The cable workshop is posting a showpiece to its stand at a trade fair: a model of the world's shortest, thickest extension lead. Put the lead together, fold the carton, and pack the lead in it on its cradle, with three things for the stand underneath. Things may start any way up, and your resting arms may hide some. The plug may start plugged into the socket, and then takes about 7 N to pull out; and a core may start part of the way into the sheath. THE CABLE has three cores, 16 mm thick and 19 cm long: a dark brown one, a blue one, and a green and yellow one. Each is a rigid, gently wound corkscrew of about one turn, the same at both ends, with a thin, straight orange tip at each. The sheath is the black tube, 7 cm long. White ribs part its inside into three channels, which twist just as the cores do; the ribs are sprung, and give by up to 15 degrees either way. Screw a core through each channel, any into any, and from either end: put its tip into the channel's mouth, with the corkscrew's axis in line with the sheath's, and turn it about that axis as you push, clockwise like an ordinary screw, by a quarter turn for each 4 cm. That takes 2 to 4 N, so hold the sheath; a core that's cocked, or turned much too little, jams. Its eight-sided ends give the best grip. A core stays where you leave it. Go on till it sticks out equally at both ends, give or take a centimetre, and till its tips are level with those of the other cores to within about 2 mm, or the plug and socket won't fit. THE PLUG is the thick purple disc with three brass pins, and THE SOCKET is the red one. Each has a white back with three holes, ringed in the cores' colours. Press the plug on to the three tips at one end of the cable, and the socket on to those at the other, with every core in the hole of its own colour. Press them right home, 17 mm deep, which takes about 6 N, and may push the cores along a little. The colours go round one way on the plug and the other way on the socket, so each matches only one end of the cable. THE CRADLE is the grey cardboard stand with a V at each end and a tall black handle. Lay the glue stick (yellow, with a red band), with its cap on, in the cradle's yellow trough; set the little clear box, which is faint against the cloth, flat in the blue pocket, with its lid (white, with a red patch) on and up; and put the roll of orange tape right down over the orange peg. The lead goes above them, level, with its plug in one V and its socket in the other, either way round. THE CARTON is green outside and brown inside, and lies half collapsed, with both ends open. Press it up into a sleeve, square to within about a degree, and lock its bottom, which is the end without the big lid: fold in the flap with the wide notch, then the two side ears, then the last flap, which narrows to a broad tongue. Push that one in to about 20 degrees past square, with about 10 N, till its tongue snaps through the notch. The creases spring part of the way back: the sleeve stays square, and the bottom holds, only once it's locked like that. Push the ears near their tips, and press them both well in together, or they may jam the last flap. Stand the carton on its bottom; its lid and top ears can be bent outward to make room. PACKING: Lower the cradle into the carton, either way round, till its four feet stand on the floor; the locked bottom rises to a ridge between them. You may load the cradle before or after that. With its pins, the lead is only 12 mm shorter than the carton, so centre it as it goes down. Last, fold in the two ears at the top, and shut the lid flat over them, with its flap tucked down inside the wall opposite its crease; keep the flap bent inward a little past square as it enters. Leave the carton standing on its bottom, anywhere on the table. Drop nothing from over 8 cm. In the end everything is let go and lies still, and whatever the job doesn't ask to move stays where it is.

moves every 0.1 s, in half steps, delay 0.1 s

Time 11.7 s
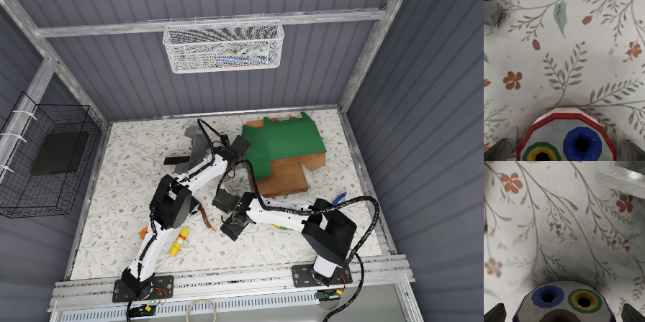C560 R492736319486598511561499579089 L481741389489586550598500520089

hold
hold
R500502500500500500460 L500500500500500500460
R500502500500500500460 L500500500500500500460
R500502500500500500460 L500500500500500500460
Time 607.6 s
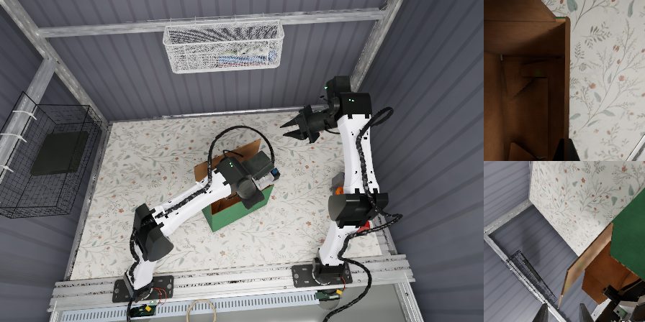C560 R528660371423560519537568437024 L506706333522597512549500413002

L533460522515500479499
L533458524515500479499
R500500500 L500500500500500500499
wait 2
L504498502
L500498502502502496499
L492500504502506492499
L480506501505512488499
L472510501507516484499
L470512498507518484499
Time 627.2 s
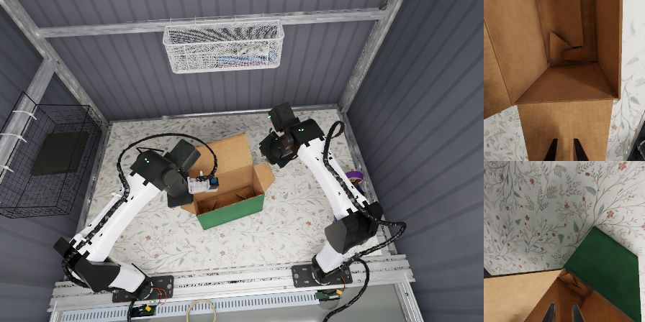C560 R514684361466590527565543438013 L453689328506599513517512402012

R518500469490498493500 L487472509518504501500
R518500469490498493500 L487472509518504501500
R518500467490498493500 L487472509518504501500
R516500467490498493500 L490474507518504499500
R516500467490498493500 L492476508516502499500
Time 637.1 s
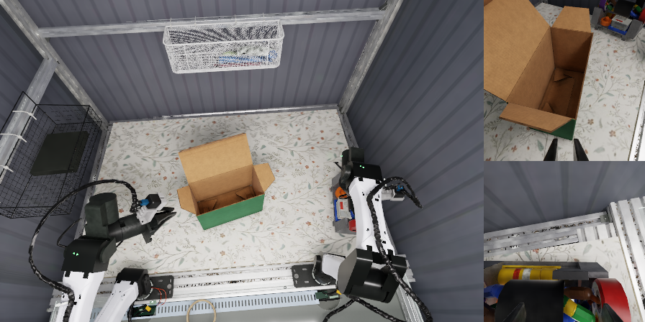C560 R601703325560580494489501401058 L448680313574547548553503415012

R518528495 L510504501498506498500
R520524497 L510504501498506496500
R518524495 L508504502498504496500
R516522497 L508504502498504496500
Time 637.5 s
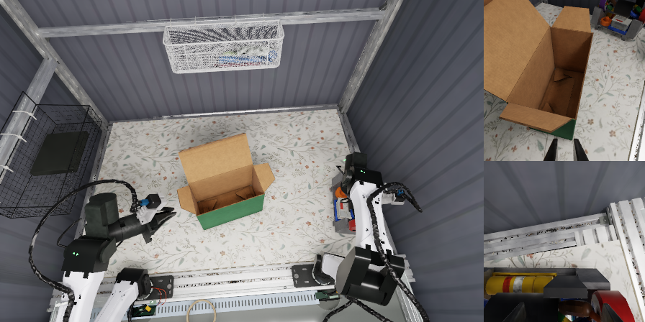C560 R603706324560579494488501401058 L448680313574547548553503415012

R514518499 L508504500498506498500
R516520497 L508504500498506498500
R514518497 L508504500498506496500
R512518497 L508504500498506496500
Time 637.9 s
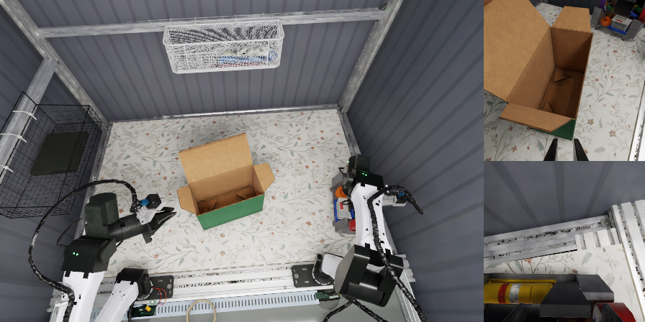C560 R605709324561579494489501401058 L448680313574547548553503415012

R510516499 L510504501498506496500
R508514498 L510504501498506498500
R504510498 L510504501498506498500
R502506496498502500500 L508504500498506496500
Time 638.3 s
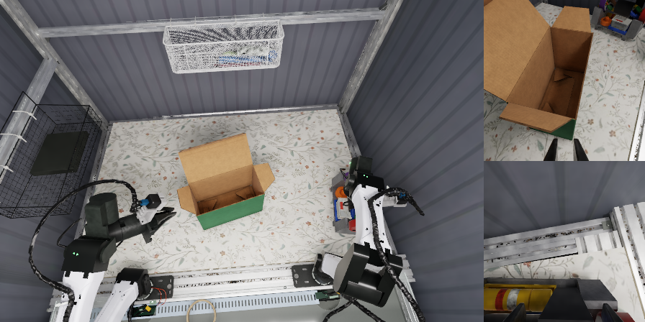C560 R607710324561579494489501401058 L448680313574547548553503415012

R502506494496502500500 L508504502498504496500
R502506492 L508504502498506496500
R502506492 L510504501496506496500
R502506494 L510504501498506496500
R502506494 L510504501498506496500
R502506492 L510504501498506496500
R502506494 L510504501498506498500
R502506494 L510504501496506496500
R502506492 L508504502498504496500
R502506492 L508504502498504496500
R502506492 L508504500498506498500
R502506494 L508504500498506498500
R502506492 L508504500498506496500
R502506494 L510504501498506496500
R502508492496502500460 L510504501498506496500
R505510490496502500460 L510504501498506498500
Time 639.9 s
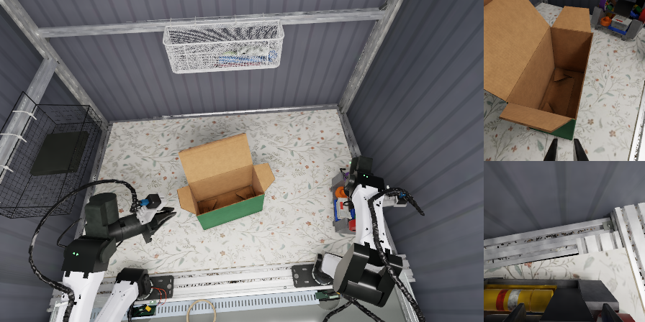C560 R607710324561579494489502401040 L448680313574547548553503415012

R505512490496502500461 L508504500496506496500
R505512490496502500468 L508504500498506496500
R505512490496502500468 L508504500498506496500
R505512490496502500468 L510504501498506496500
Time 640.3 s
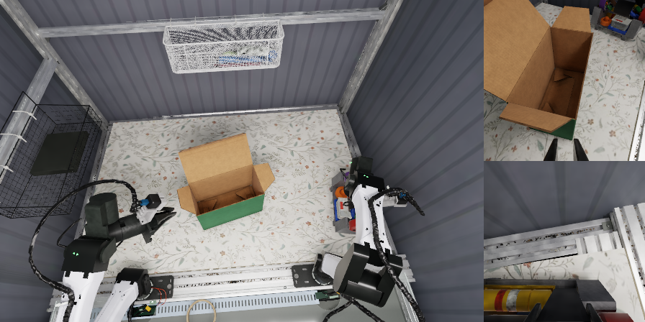C560 R607710324561579494489501401034 L448680313574547548553503415012

R505512490 L510504501498506496500
R505512490 L510504501498506496500
R505512490 L510504501498506496500
R502512492 L510504501496506496500
R502512492 L508504502498504498500
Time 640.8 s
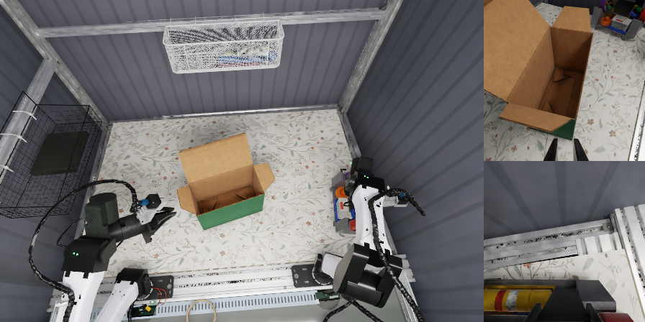C560 R607710324562579495490501401034 L448680313574547548553503415012

R502512492 L508504502
R502512492 L506502500
R502512492 L506502502
R502512492 L504504502
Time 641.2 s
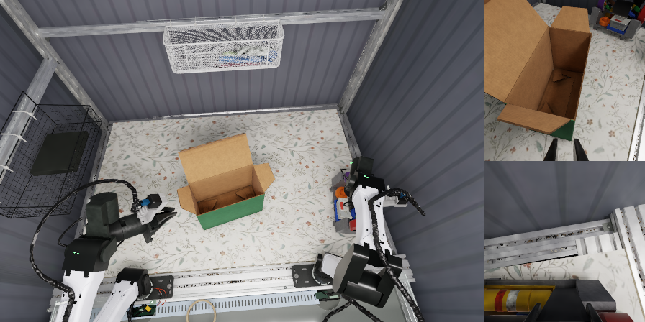C560 R607710324562579495490501401034 L449680313575547547552502415012

R502512492 L504504502
R502512492 L504504502
R502512492 L504502502
R502512492 L504502502
R502512492 L504502502
R502512492 L504502502
R502512492 L504502502
R502512492 L504502502
R502512492
R502512492
R502512492
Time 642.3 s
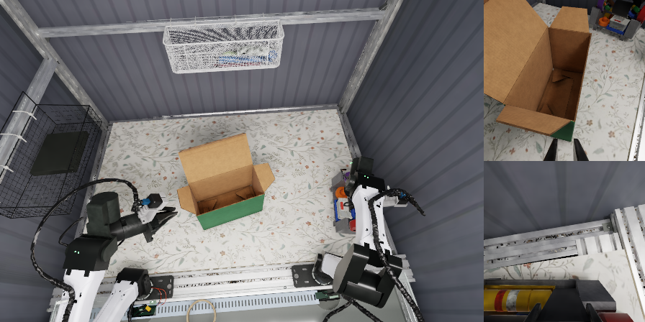C560 R607710324562579495490501401034 L449680314575547547552502415012

R502512492
R502496492498504500490
R502480494
R502452494
R502426494
R502402498
R504388508504500496490
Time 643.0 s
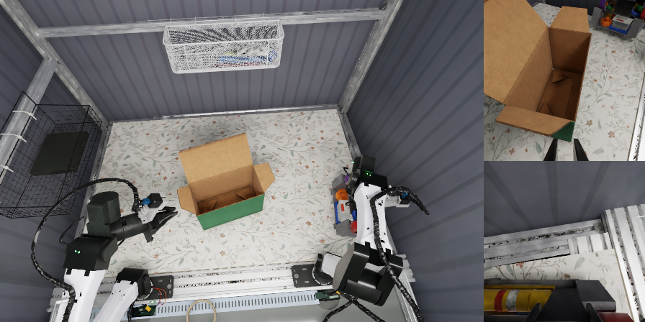C560 R606706321559580488489493401034 L449680314575547547552502415012

R503374524508492492490
R498370534504482492490
R488382541500468492490
R482394547496458492490
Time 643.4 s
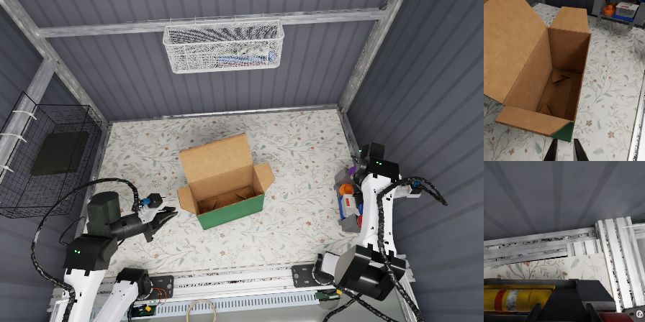C560 R606690324560580491496492400034 L449680314575547546552502414012

R473408549496452494490
R471412553496450494490
R467412556500448494490
R461410560504448496490
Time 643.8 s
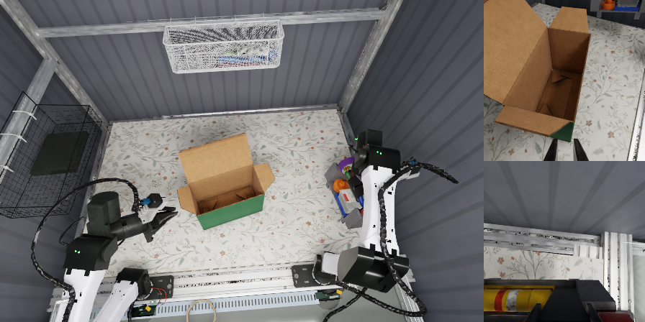C560 R602681330561579500521484404034 L449680314575547546552502414012

R457410562508446496490
R453412562508446496490
R449414561512446495490
R443416561512446497490
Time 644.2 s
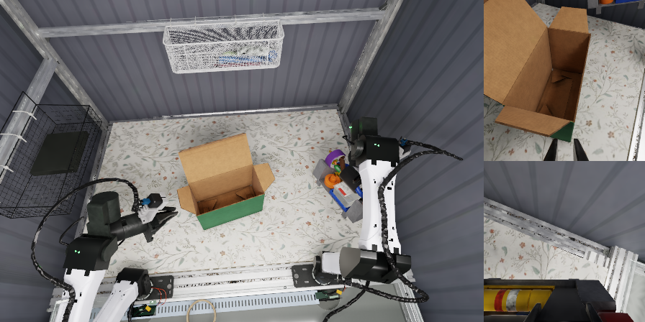C560 R595672338559580514546481413034 L449680314575547546552502414012

R437416563516446497490
R433416565520446499490
R427418562522448501490
R423420560524450501490
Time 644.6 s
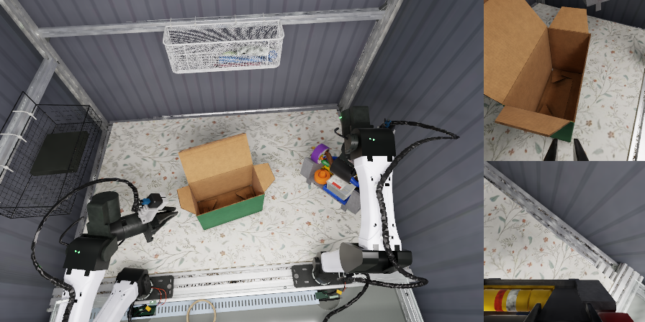C560 R586664345553580529568481429034 L449680314575547546552502414012

R439432549524462503490
R435434547528464505490
R429430548530464506490
R431428548532466506490
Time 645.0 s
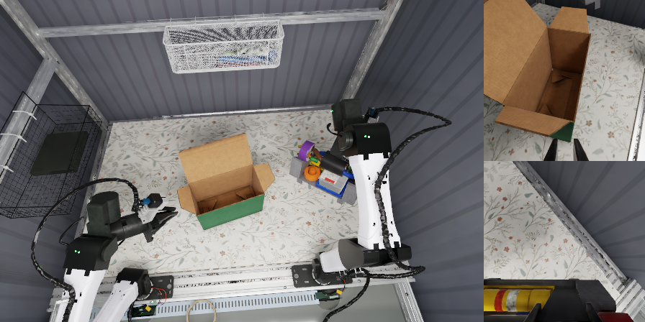C560 R578660350546580539581481444034 L449680314575547546552502414012

R419426552536464510490
R415426550537466512490
R415424550537466512490
R405422549539466516490
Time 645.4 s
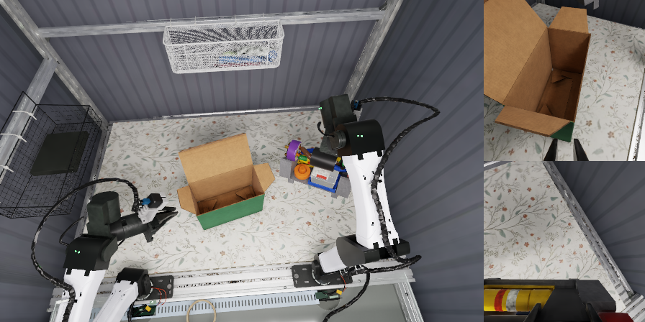C560 R567657354537579549590483459034 L449680314575547546552502414012

R400422545539466518490
R400424541539466520490
R394426535537466522490
R392426530537468524490
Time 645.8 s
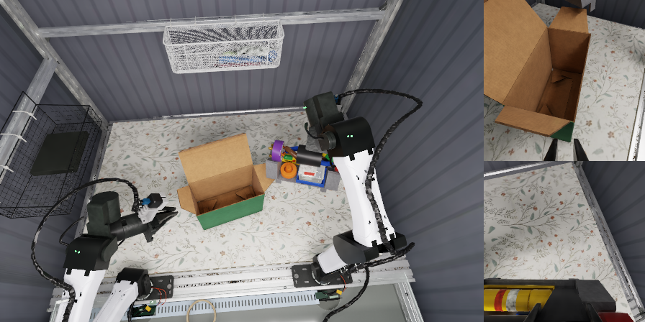C560 R555654356526578556596486475034 L449680314575547546552502414012

R390424526537468524490
R389428518535470526490
R387428512535470528490
R389428510534474530490
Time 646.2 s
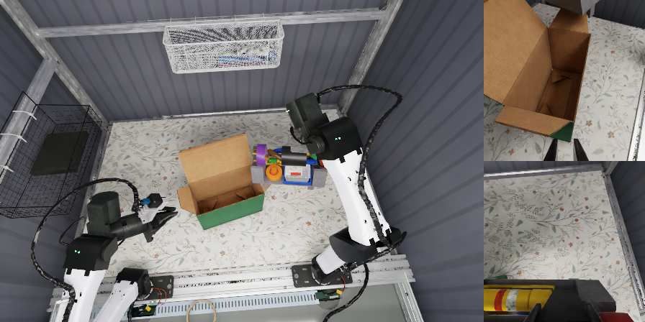C560 R541653356515578561599488491034 L449680314575547546552502414012

R388430502532474530490
R386432496530476532490
R394432494528480534490
R399436487526482531490
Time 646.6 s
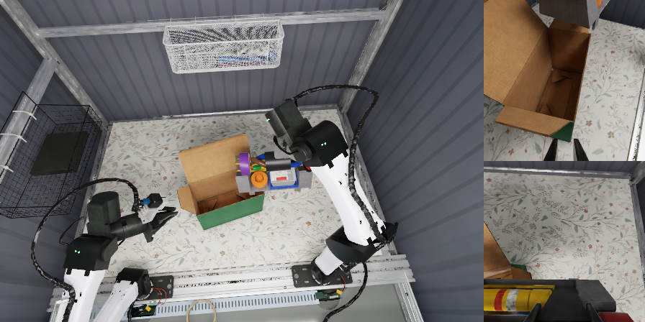C560 R527653352505578563599489507034 L449680314575547546552502414012

R401438479525482529490
R411442477523486527490
R415444470523486527490
R420446466521488527490
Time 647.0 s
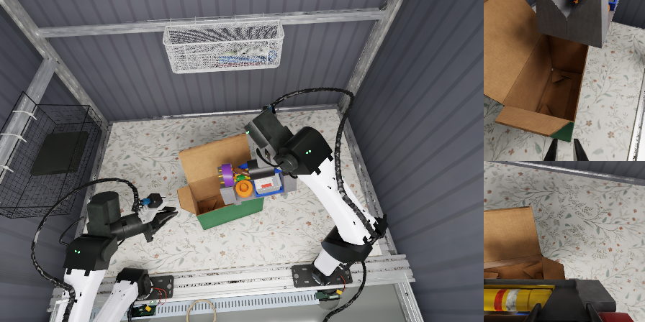C560 R515653347496578562598490519034 L449680314575547546552502414012

R424448464521488527490
R420456468519488527490
R423460478519490527490
R427466486517494527490
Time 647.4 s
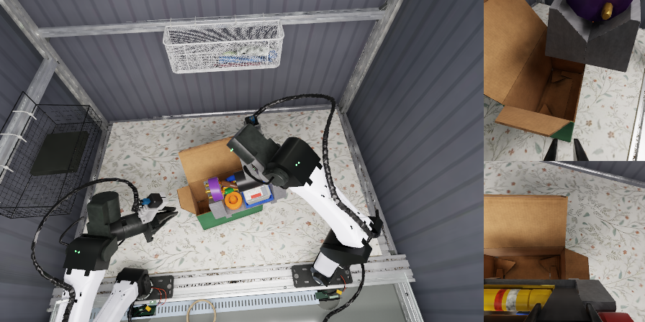C560 R505653339489578562595490530034 L449680314575547546552502414012

R430466494517496527490
R442458505519500529490
R453452522520502533490
R462448532522504535490
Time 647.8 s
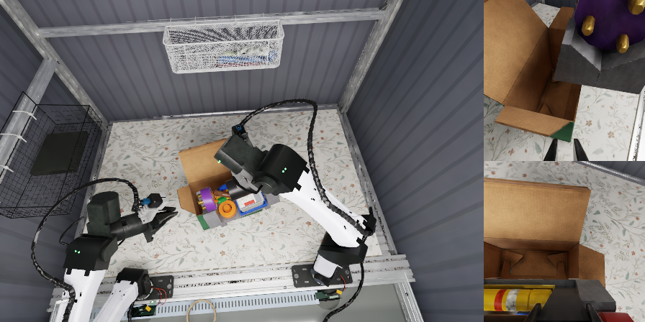C560 R500656337487579561593488534034 L449680314575547546552502414012

R466446536524504535490
R468438534524502535490
R472430531524502537490
R473426527524502537490
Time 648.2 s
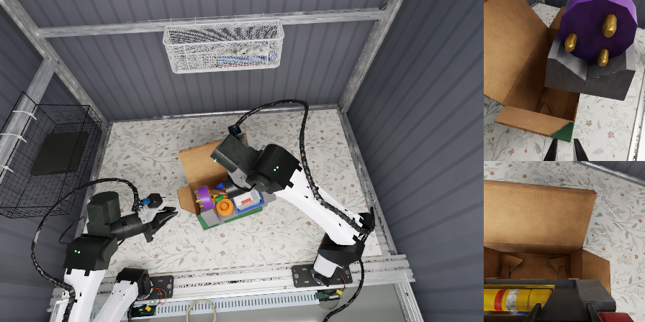C560 R498659340488578561593488534034 L449680314575547546552502414012

R471430526524502537490
R471430523522500537490
R473430519522500535490
R475426513522500537490
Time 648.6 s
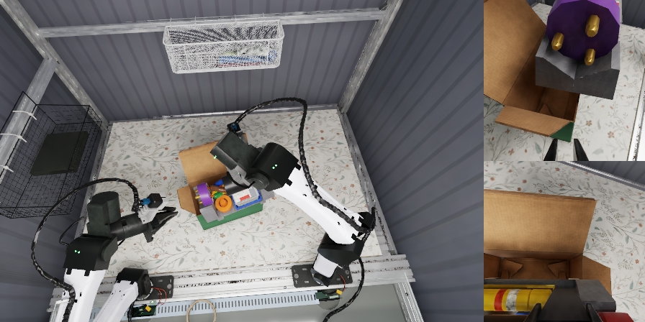C560 R497660342487577563593488534034 L449680314575547546552502414012

R478424509520502535490
R480424505520502535490
R482420503520502535490
R482420503520502535490
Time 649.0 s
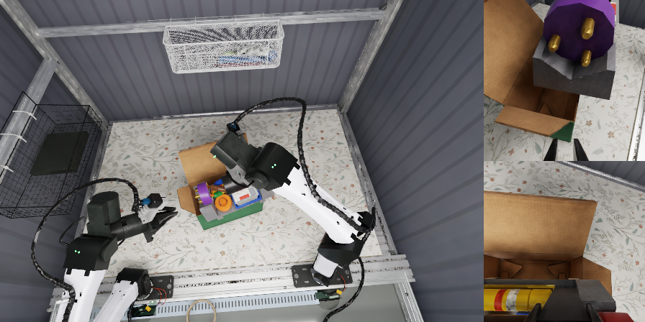C560 R497660343487577563593488534034 L449680314575547546552502414012

R482420503520502535490
R482420503520502535490
R482420505520502535490
R484424505518502535490
R486434507516504531490
R488444505515504527490
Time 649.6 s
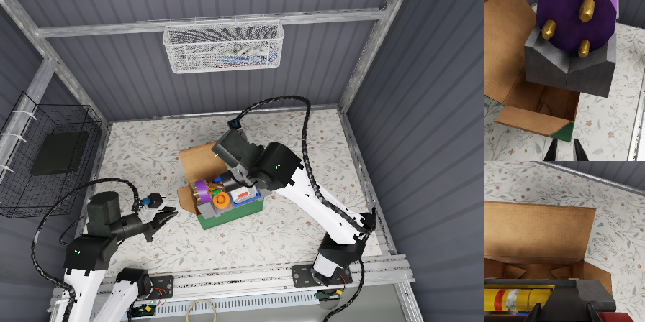C560 R497657343484575565594491534034 L449680314575547546552502414012

R486450505513502525490
R488452505513502525490
R488452505513502525490
R488452505513502525490
R486452505513502523490
R486454505513502523490
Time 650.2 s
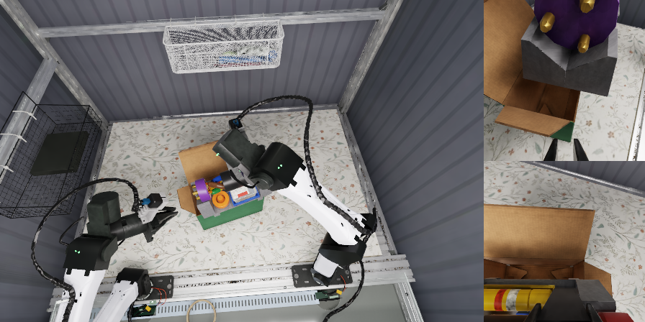C560 R497656343483574565594492533034 L449680314575547546552502414012

R486456507513502523490
R486460507511502521490
R486462507511502521490
R486464507511502519490
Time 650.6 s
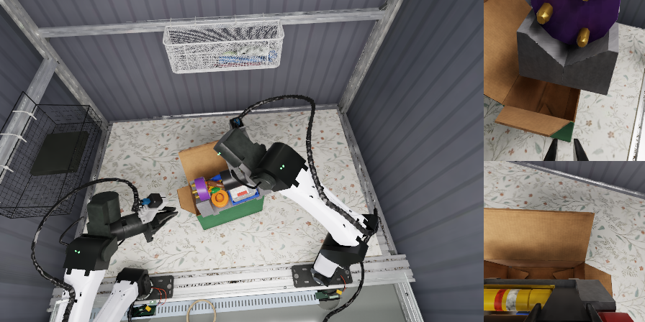C560 R497655343482573566594493533034 L449680314575547546552502414012

R486464507511502519490
R486464507511502519490
R486464507511502519490
R488464507511502519490
R488466505509502517490
R490472505507502514490
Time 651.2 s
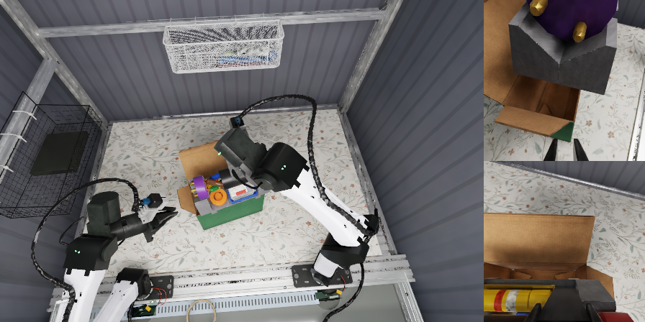C560 R496653343480571567595496532034 L449680314575547546552502414012

R492480504505500510490
R490484503506500508490
R490484503506500508490
R490486503506500508490
R490486503506500508490
R490486503506500508490
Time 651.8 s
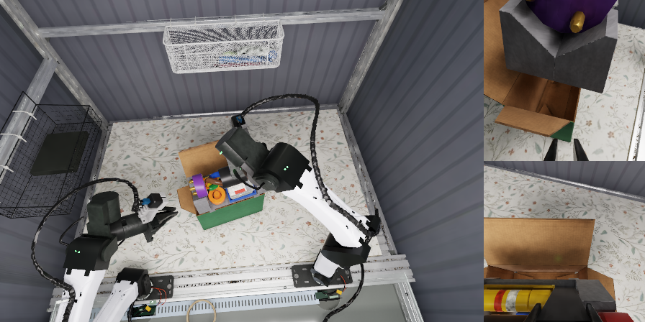C560 R496652343479571568595497532034 L449680314575547546552502414012

R492488504504500506490
R490490503504500506490
R492490504504500506490
R492492504504500506490
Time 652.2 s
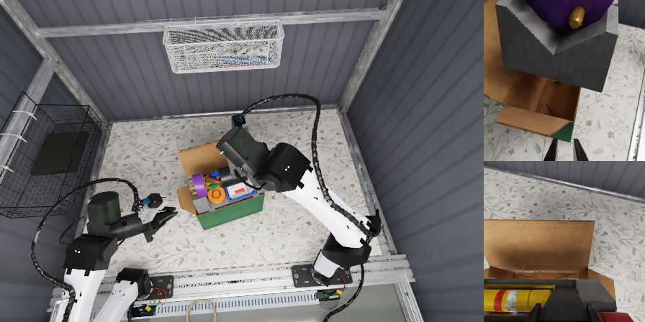C560 R496652343479570568595497532034 L449680314575547546552502414012

R492492504504500506490
R492492504
R492494504
R492496504
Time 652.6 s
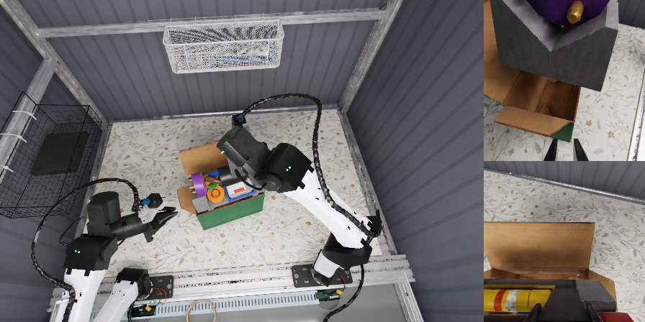C560 R496651343478569569595498532034 L449680314575547546552502414012

R492498504
R492498504
R487504511500500502490
R481510521498498504490
R474512533498498504490
R466514540498496506490
R464524542496494504490
R462530538494494504490
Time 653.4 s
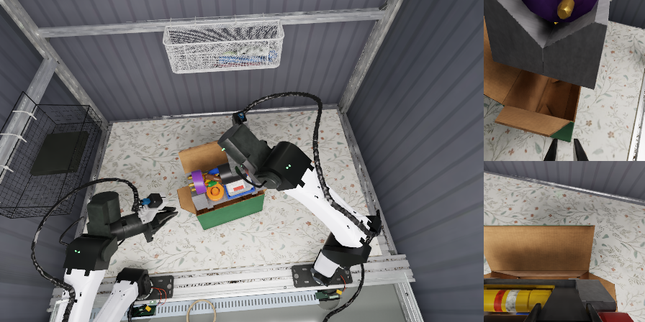C560 R496651346478569569595499531034 L449680314575547546552502414012

R462532530494494502490
R465534524494492502490
R467536522494494500490
R473538523494494500490
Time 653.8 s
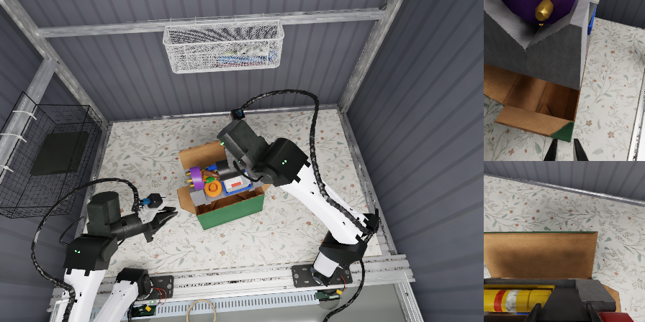C560 R494653349476569568595501532034 L449680314575547546552502414012

R477534523496494502490
R479532523498494504490
R481524519498494504490
R483508511500494506490
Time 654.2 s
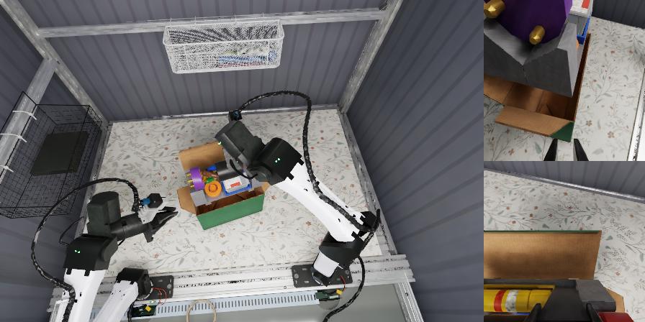C560 R493658351478571567595499532034 L449680314575547546552502414012

R486496507502494508490
R486500505502496506490
R488504505500498502490
R490506503
